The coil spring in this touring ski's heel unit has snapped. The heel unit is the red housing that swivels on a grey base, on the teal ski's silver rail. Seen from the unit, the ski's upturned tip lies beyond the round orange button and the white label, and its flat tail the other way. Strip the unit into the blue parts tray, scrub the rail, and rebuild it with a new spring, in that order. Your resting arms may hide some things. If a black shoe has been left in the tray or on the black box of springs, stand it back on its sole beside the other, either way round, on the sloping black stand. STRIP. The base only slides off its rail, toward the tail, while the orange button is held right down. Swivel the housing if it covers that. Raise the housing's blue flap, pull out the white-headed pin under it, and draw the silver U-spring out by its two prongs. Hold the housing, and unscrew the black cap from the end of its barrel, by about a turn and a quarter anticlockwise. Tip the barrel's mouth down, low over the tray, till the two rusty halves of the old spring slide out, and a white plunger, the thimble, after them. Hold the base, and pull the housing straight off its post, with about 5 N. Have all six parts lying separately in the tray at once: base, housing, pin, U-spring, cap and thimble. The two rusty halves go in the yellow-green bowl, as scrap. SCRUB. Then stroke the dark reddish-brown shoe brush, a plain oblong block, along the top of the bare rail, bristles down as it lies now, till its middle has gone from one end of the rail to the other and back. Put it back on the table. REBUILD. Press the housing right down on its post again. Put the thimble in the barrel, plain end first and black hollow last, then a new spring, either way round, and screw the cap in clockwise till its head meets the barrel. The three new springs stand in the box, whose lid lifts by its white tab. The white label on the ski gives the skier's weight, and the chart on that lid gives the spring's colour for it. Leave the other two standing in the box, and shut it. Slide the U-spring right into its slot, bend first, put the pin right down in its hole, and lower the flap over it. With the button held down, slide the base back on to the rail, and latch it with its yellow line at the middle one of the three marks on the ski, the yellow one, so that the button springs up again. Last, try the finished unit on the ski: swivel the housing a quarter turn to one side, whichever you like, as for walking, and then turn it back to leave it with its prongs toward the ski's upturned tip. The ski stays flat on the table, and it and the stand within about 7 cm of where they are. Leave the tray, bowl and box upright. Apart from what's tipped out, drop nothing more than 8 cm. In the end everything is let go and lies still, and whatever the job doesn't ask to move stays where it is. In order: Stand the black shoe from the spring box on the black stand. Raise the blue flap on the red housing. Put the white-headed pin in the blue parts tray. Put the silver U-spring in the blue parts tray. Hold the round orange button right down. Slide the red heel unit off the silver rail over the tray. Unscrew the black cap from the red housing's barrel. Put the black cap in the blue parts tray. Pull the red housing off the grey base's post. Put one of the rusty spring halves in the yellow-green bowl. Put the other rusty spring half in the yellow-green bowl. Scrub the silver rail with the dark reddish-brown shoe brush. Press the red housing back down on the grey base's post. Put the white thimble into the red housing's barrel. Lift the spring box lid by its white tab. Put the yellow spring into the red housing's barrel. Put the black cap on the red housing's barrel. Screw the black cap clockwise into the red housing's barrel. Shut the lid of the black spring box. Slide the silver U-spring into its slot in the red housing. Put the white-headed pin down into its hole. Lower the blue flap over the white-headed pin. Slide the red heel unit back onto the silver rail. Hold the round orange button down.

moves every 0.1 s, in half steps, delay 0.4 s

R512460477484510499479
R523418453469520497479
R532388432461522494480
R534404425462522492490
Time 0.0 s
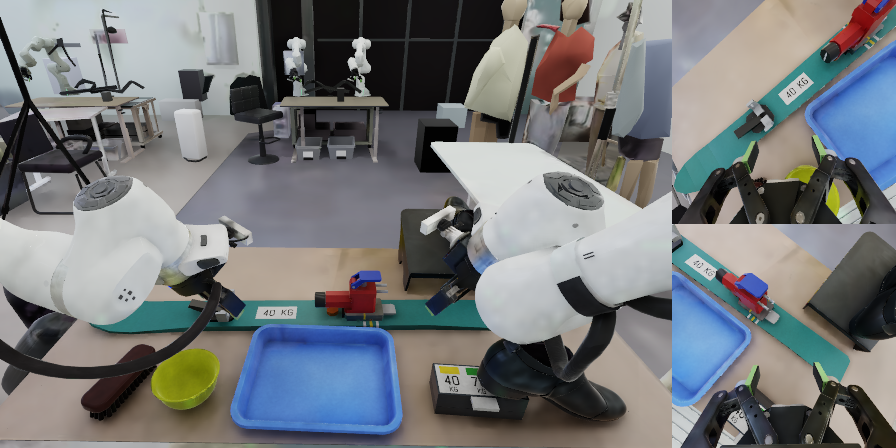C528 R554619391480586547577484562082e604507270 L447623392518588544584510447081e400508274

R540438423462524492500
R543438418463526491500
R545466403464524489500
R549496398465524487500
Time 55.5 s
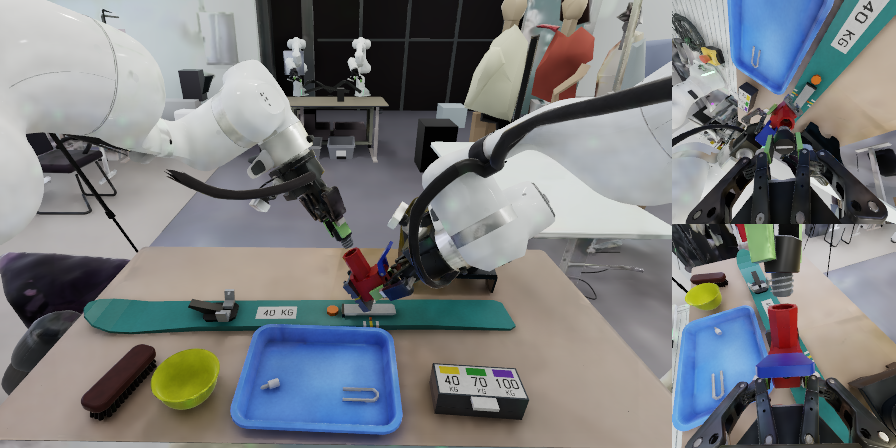C528 R523621404432569526536500593045e594511297 L504593410550585483456542579033e423520310

L508552422537568505490
L503550426533570507490
L505552425533570507490
L510554425531570508490
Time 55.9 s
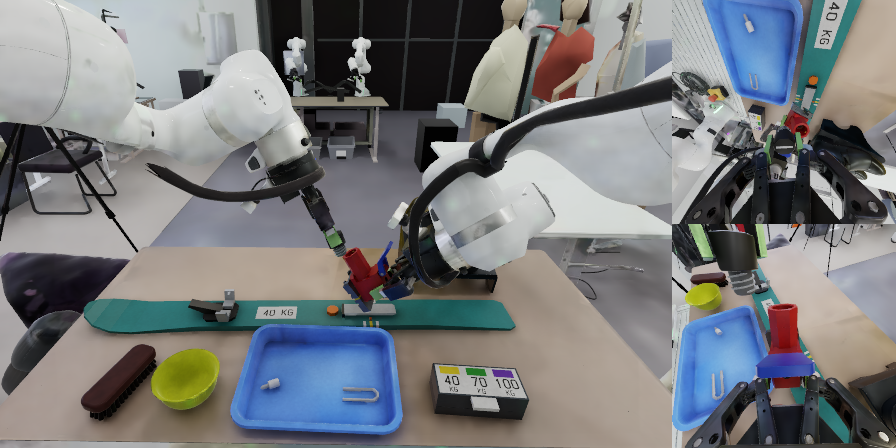C528 R523621404432569526536500593045e594511297 L502593398542590485488522597033e419515303

L509554427528572508490
L508554429524572511490
L511554431524572511490
L509558430521574511490
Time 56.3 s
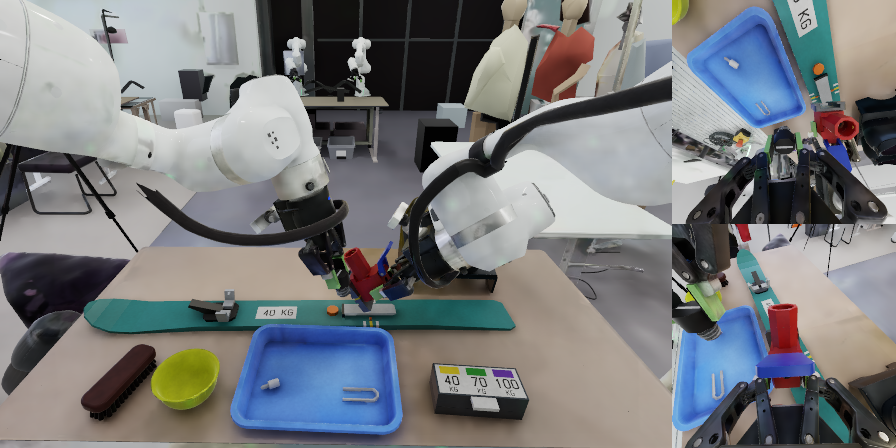C528 R523621404432569526536500593045e594511297 L504604382530595489540498592033e416512295

L507560433519574512490
L508562436516574512490
L510564440515576514490
L511574450510572514490
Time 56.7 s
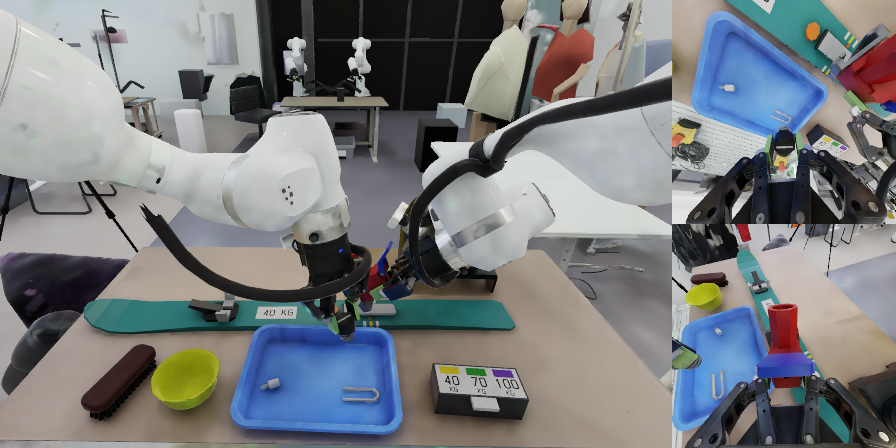C528 R523621404432569526536500593045e594511297 L506615367517598493583489555033e415511291

L509580460507566514490
L504568483505536508490
L502550497502508501490
L498520506
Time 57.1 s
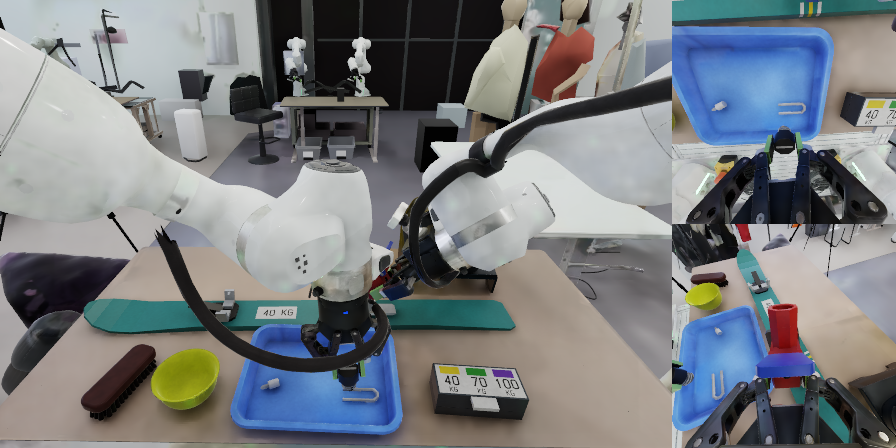C528 R523621404432569526536500593045e594511297 L508628353505600498600495501033e418511290

L499508502
L498508499500500500515
L498508499500500500515
L498508499500500500515
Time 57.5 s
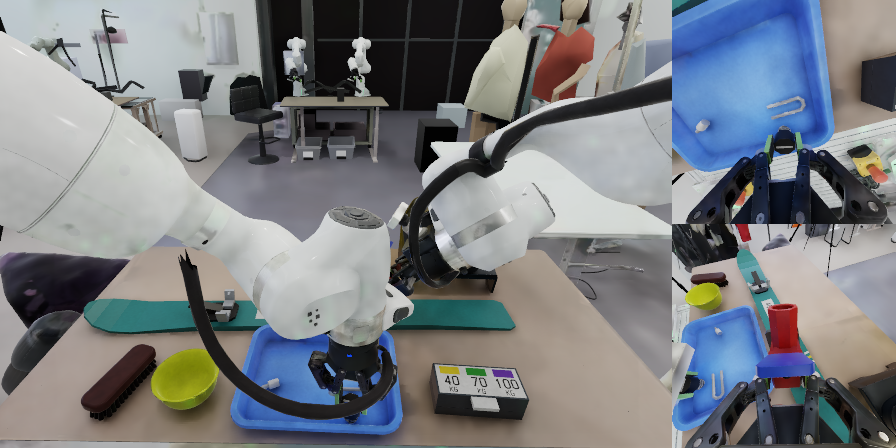C528 R523621404432569526536500593045e594511297 L508640350500600500598500479033e424514292

L500506500500500500510
hold
hold
hold
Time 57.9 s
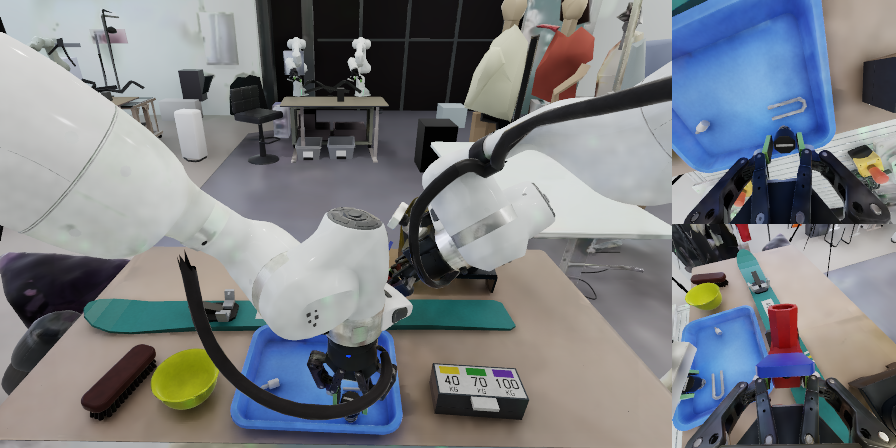C528 R523621404432569526536500593045e594511297 L508641350500600500598500479042e424514292

hold
L500470500
L500442500500502500500
R489496488476524501490 L481424504501526484522
R478494479457540504490 L460434507502550468522
R475492479467530500490 L463472505500532474519
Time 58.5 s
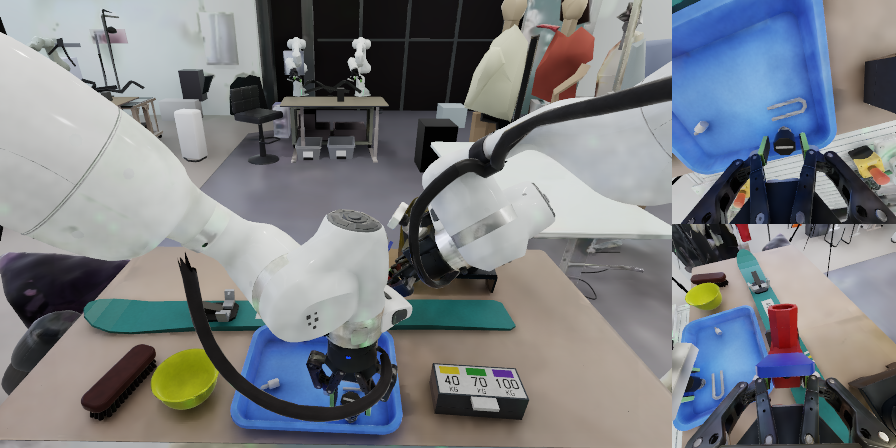C528 R523621404432569526536500593045e594511297 L508641350500600500598500479048e423513292

R474494481465534499490 L458486506504532479511
R493500493477526499490 L484496502506528487500
R483498486471530498490 L456490512506530475500
R481496488477526502490 L465490506505528482500
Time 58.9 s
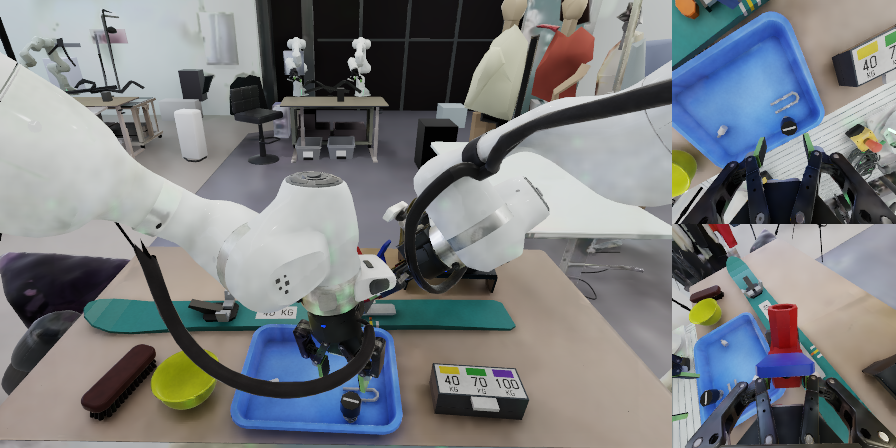C528 R520620401435572524551517585045e593511295 L504628352513599500591488460063e413510286

R481496485473530497490 L459490509507532474500
R487496491479528499490 L470496507509528482500
R479496484473532497490 L456496510512530474500
R484498488478526500490 L468496506510526480500
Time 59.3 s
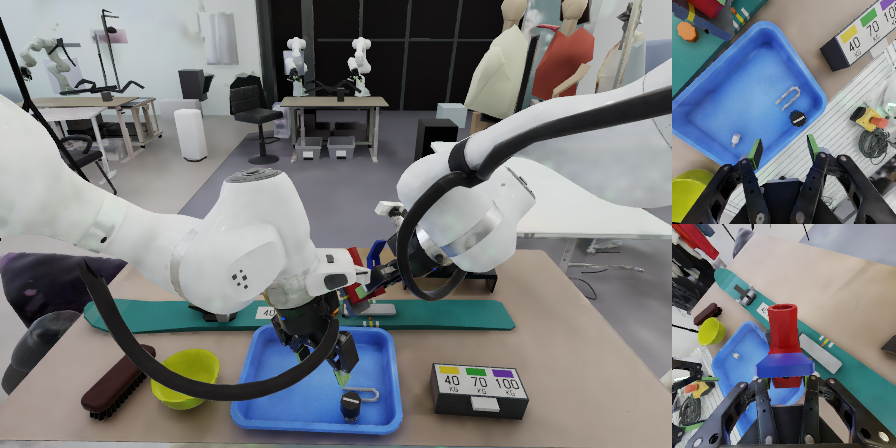C528 R517620398440577522566533567045e593510294 L497625353525597499577479440070e405509282

R482498484473532497490 L450494511517534470500
R485496490479528499490 L468496506514526483500
R476494485476534497490 L450496511517534473500
R483496489481528500490 L470498507514526483500
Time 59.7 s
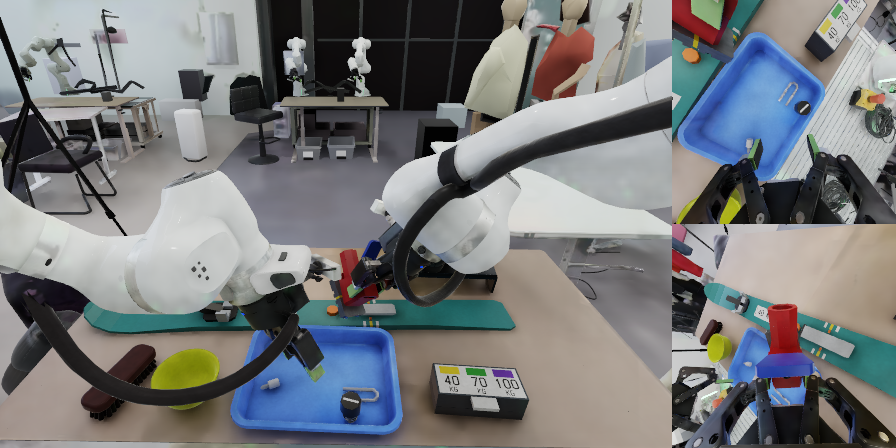C528 R514619395444581520579543544045e592510293 L489624355539592499559474423070e396508279

R481498485476534497490 L449496513521532471500
R485498490481528500490 L469496504517524480500
R475498484474538495490 L450494511521530471500
R470498481469550497490 L438492515534542465500
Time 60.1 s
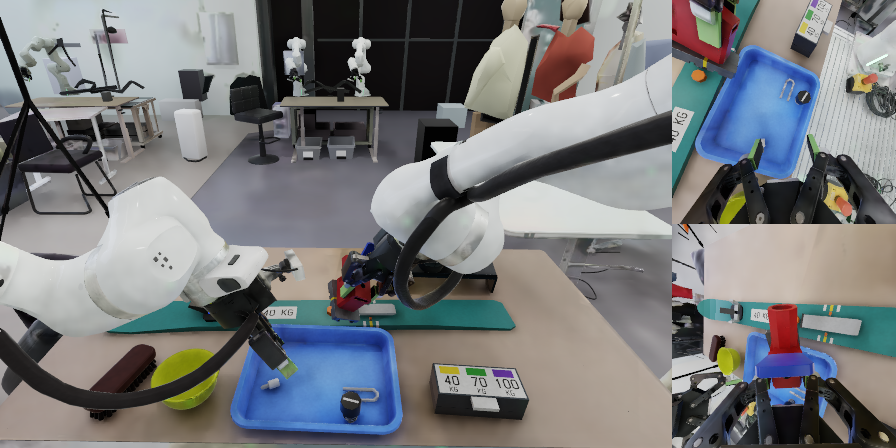C528 R510619392449584517586548517045e592510292 L481623358552585498537475411070e387509278

R474500485475538494490 L451494514523526472500
R471500486474544495490 L450492508527526470500
R471506482467560496490 L478496505520520484500
R464506475465566492490 L482500505504506491500
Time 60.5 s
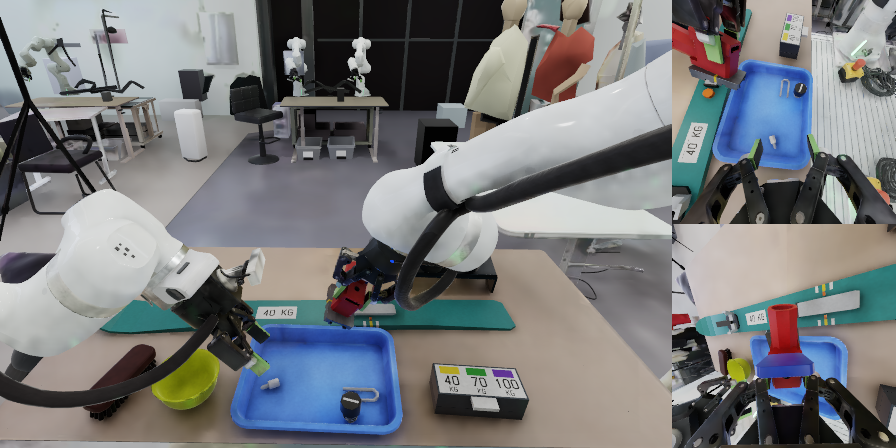C528 R507619389454588514587547485045e591510292 L472622360565576498513486402070e376512278

R460506474470564491490 L504500498
R476506489483540494490 L504500500
R476508489481542493490 L501500503
R475516484474560493490
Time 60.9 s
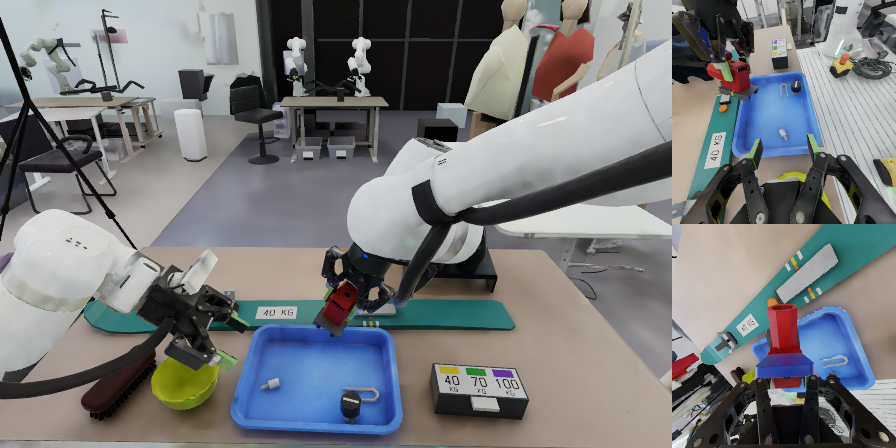C528 R502619385462592510574536444045e590511293 L464621362577563497496500400070e365517278

R465522477473568487490
R471532486477570488490
R483538494478570486490
R490548501488544490490 Le510496495
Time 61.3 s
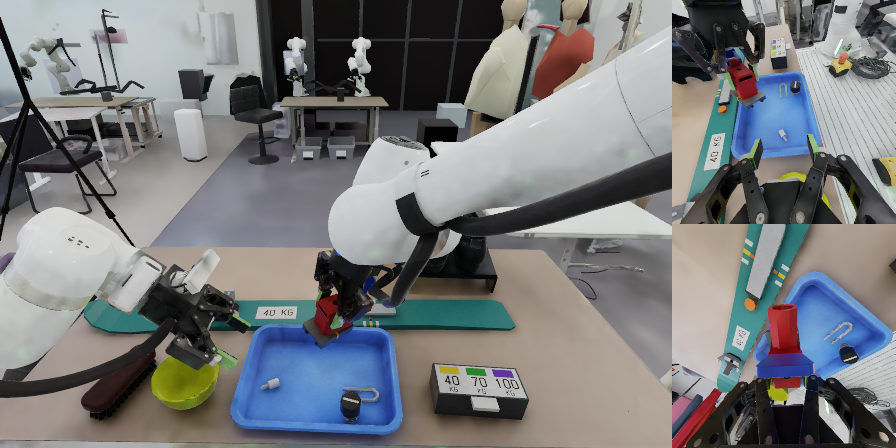C528 R498621380471595506547520414045e587512295 L464621362577564496496500400070e365516278

R490554501494520494490 Le510494495
R494534501498508499490
R496510502
R494494501
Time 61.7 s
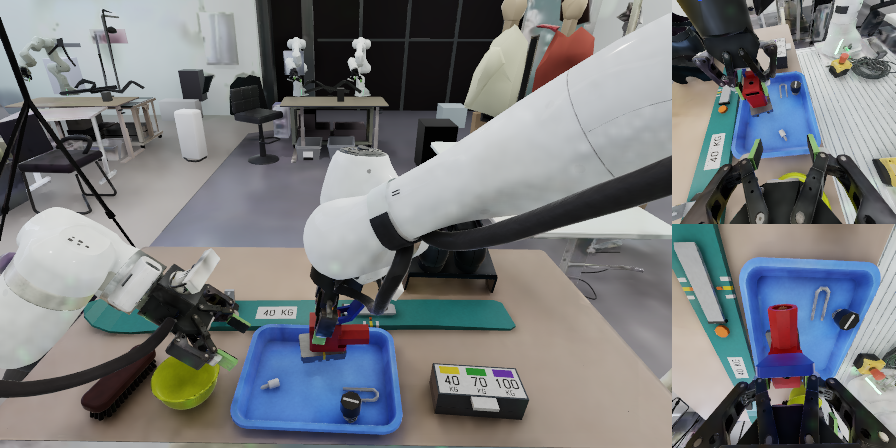C528 R494628377481598501501501400045e582515299 L464621362577564497496500400070e365516278

R496498500
R496502500
R496502500
hold
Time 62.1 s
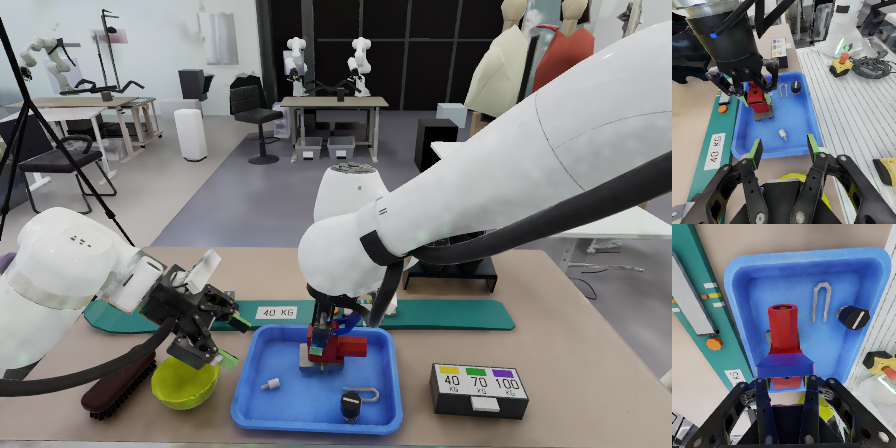C528 R493633377483599500495500400045e579517302 L464621362577564497496500400070e367516278

hold
hold
hold
hold
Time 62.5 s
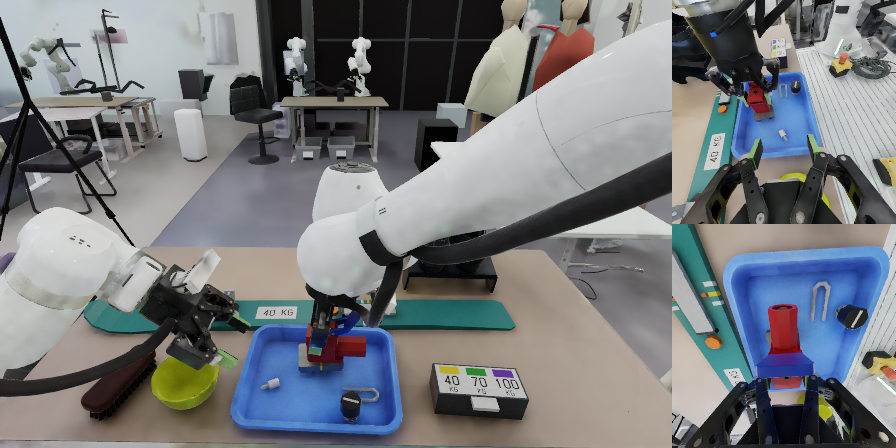C528 R493633377483599500495500400045e579516302 L464621362577564497496500400070e367516278

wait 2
R502500501499500516490
R503502502501500532490
R509502501502500534490
R503498495500500529490
R485492493501498524490
R489494498501500520490
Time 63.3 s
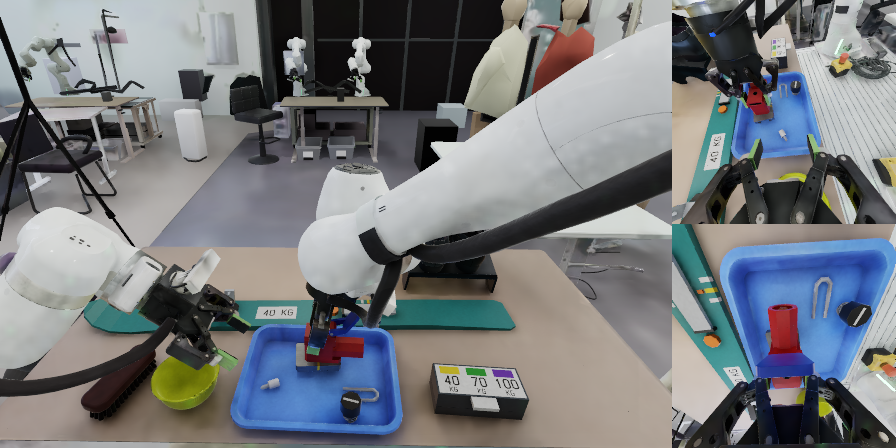C528 R492633378476597500495499400045e580516302 L464621362577564497496500400070e367516278

R492496497502500516490
R487492499501500517490
R487492499501500517490
R488494500501500517490
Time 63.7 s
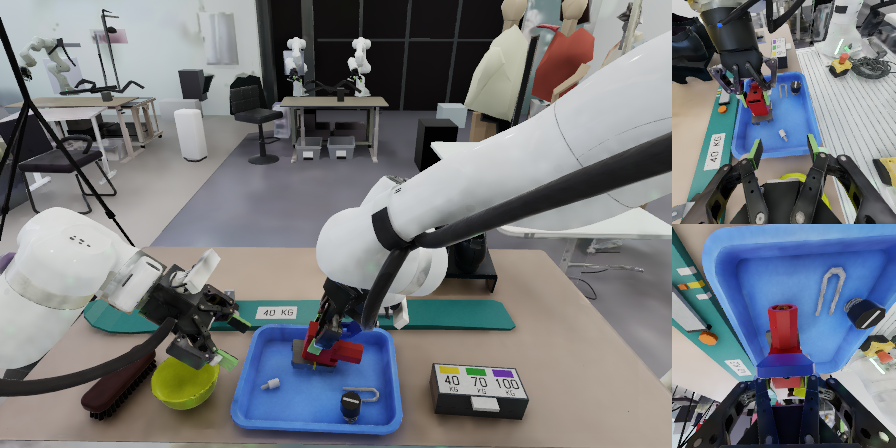C528 R492633378457590501495499400045e583515301 L464621362577564497496500400070e367516278

R481492500501500517490
R471488500501500520490
R466484502501500520490
R465482503501500520490
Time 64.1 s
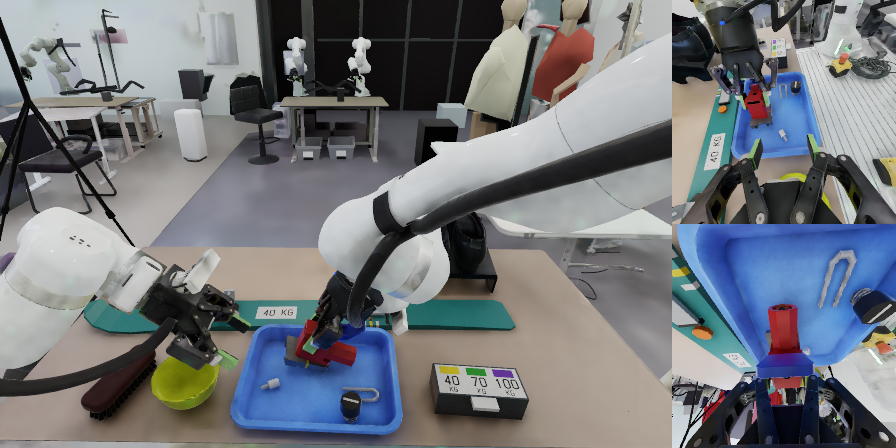C528 R489632378447585501495499400045e583515301 L464621362577564497496500400070e367516278

R480490501501500510490
R493496500
hold
hold
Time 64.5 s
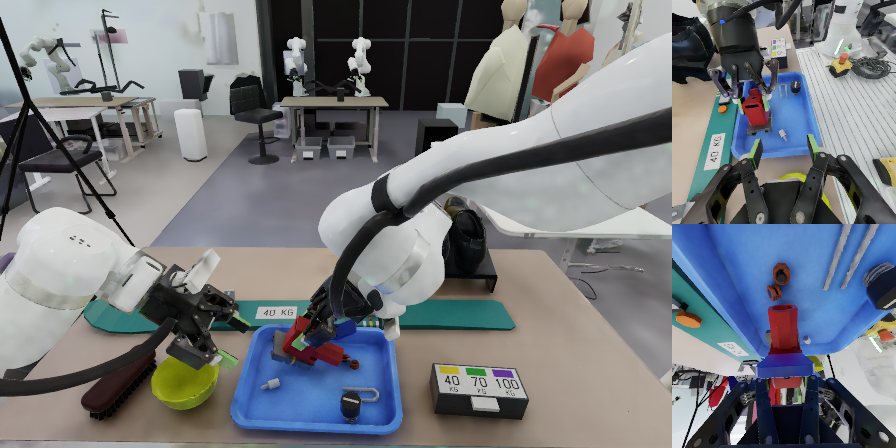C528 R483629378436577502496499400045e583515302 L464621362577564497496500400070e367516278

hold
hold
hold
R504474493499500487490 L522530502
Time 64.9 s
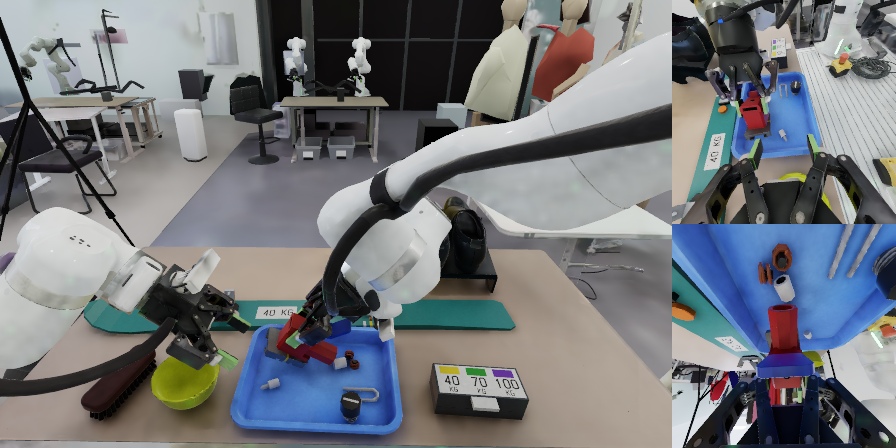C528 R481628378434575502496499400045e583516303 L464621362577564497496500400070e367516278

R509446487500500474490 L544560505
R522452455498500458490 L559582507
R536484428497500453490 L561576513
R539540432497502448490 L531540511
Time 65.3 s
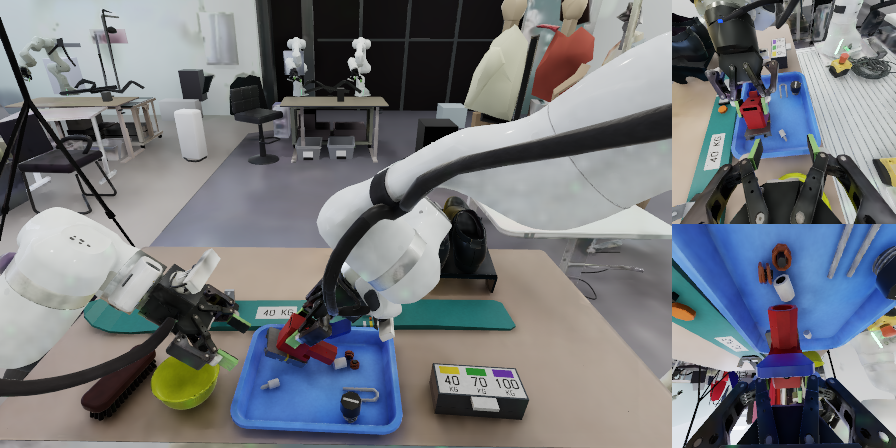C528 R482628378435576502496499400045e583515301 L465621362577564496496499400070e368515280

R529558452499502450490 L509514508
R520566477499500461490 L495494504
R507558497498500473490 L496498500
R501536506500500488490
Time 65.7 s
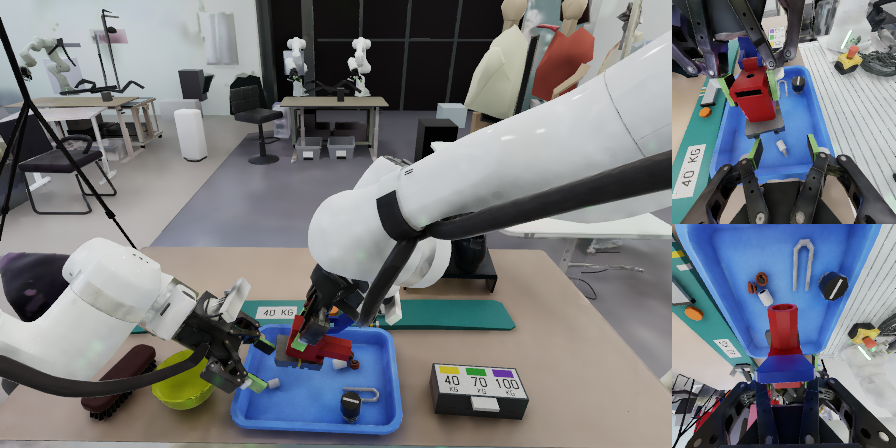C528 R486622368459591501496499400045e586512293 L475635362576565496496499400070e380513293

R499524502
R498508499
R501504498
hold
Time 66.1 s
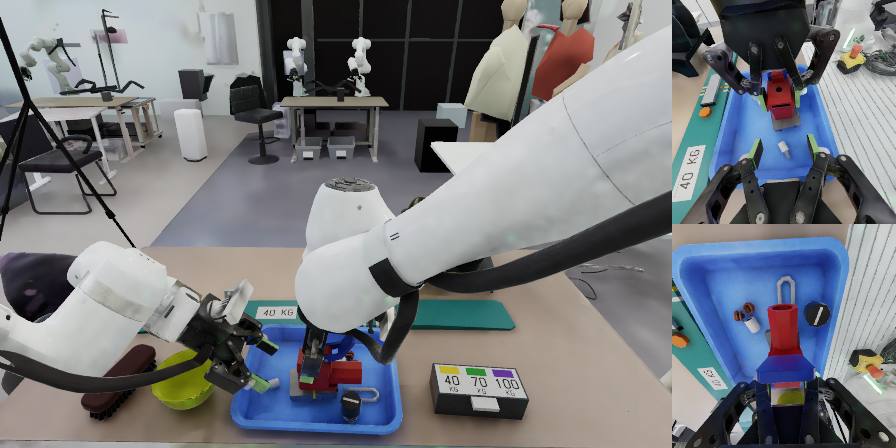C528 R490634363482598500495499400045e582514297 L475636363577564497496500400070e382513295

hold
L525524495501484498500
L551550487500468496500
L559558486503476499500
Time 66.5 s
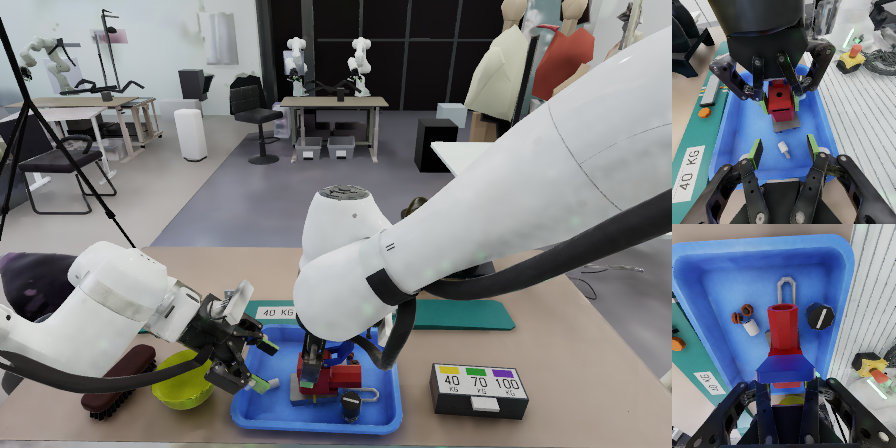C528 R490636363483599500495500400045e581515298 L475636363577564497496500400070e383513295

L552544500502490501500e695482463
L527516513
L506512502
L499496502500500496460
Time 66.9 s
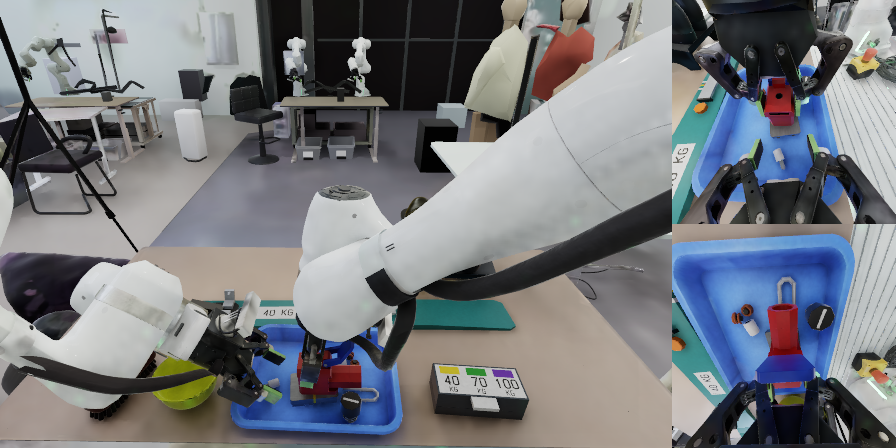C528 R490636363483599500495500400045e581515298 L481641361577563505507499400070e389513298

L498494503500500496460
L499502497500500500460
L501502498500500500460
L499502497500500500460e509500494
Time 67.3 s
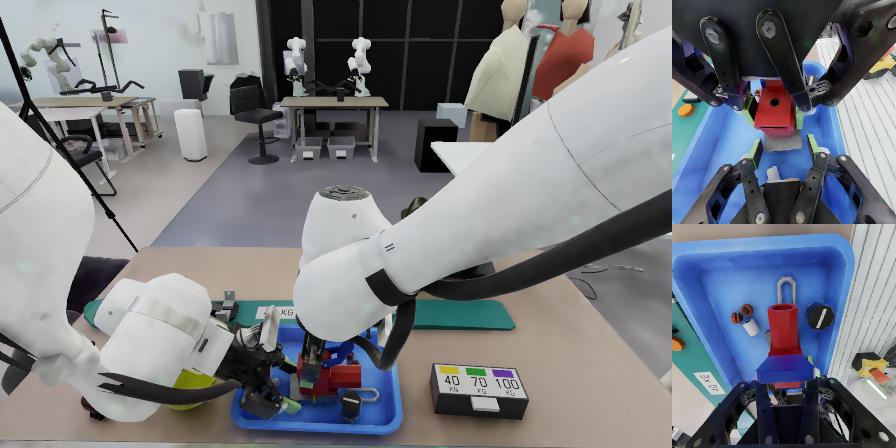C528 R490636363483599500495500400045e581515298 L486646362577564507510499400069e413511293

L499502497500500500460
hold
hold
hold
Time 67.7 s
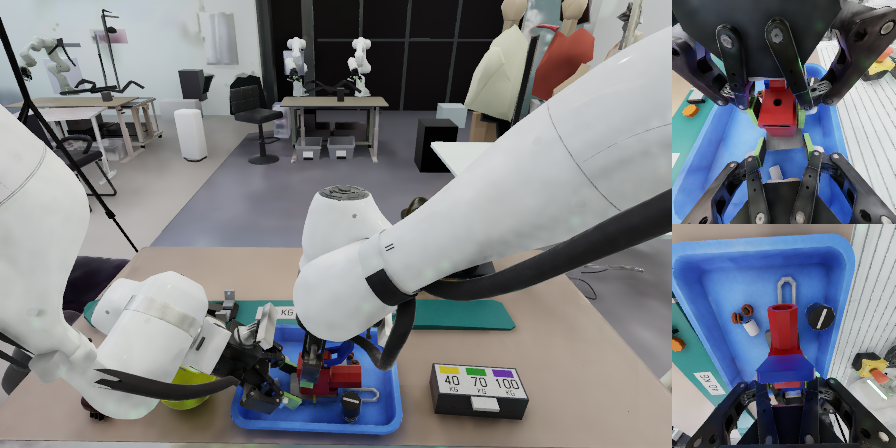C528 R490636363483599500495500400045e581515298 L486645362578563507510499400058e412511293

hold
R500492500
R500484500
R500462500
R500446500
R503438499
R503442502
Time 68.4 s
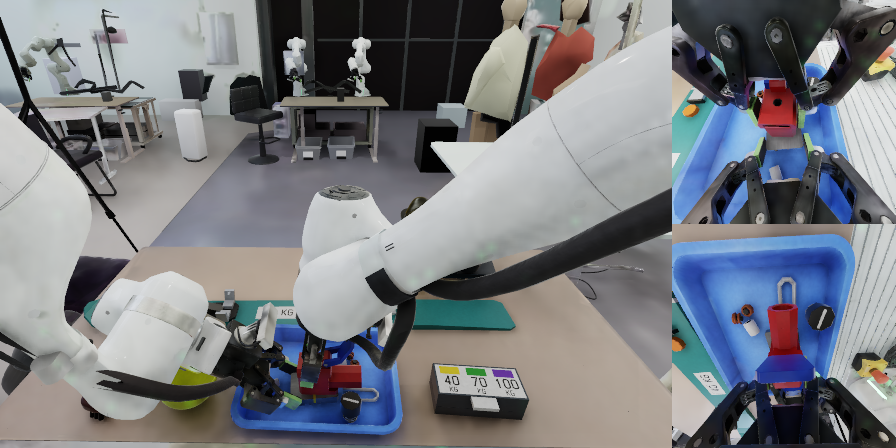C528 R490636363483599500495499400045e581514297 L486645362578563507510500400058e413511292

R504468500
R507494500
R506508502
R505504503
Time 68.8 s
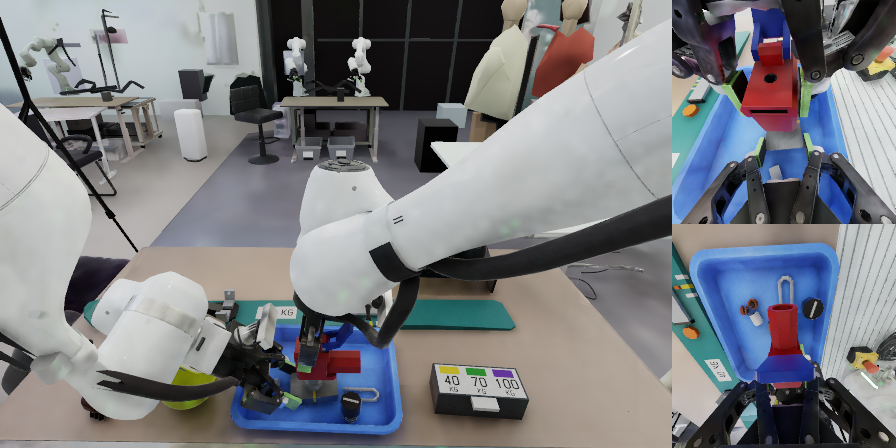C528 R489625363483598501496500400045e584512294 L486645362578563507510500400058e413511292

R504500500
hold
hold
hold
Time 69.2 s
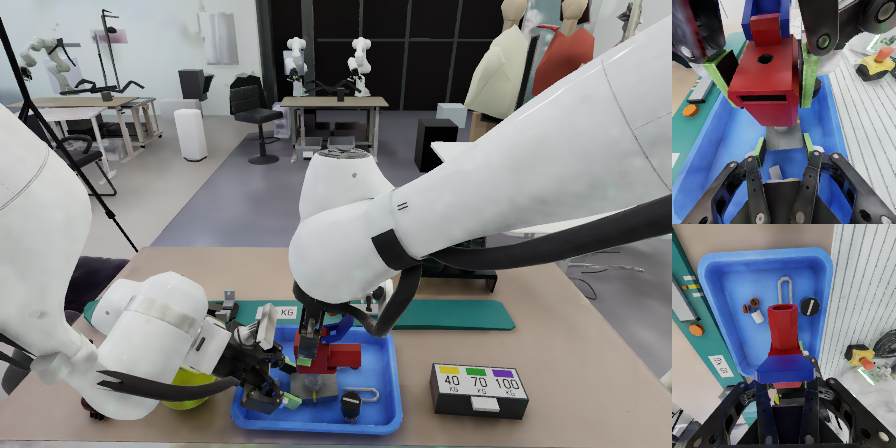C528 R489623363483599500495499400045e585512293 L486645362578563507510500400058e413511292

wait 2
L499502497500500500514
L499500497500500500512
L476474497500500500512
L453444499500500500507
L428410516502500511500e256522495
L411400524505502525500e349508406
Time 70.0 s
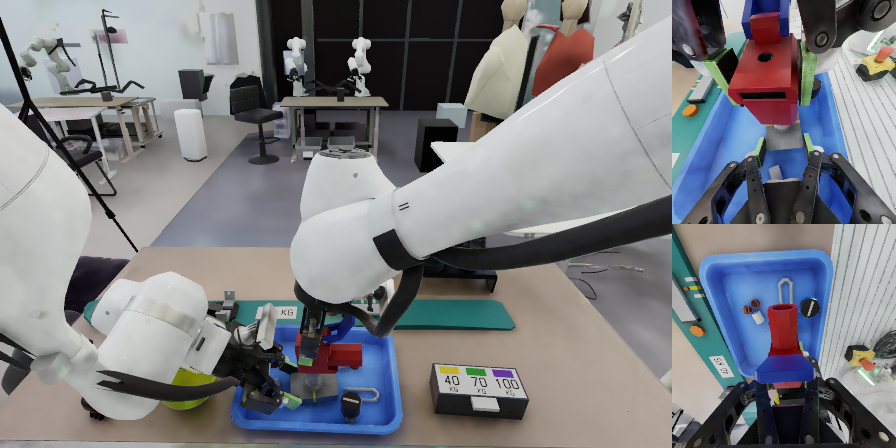C528 R490623363483599500496500400045e585512293 L486645362578563507510500400061e409511293

L414422516502506544500e465482361
L408420529503504552500e507478355
R479492525 L387416539500504555500e512486363
R461484549 L374418538500504559500e519492382
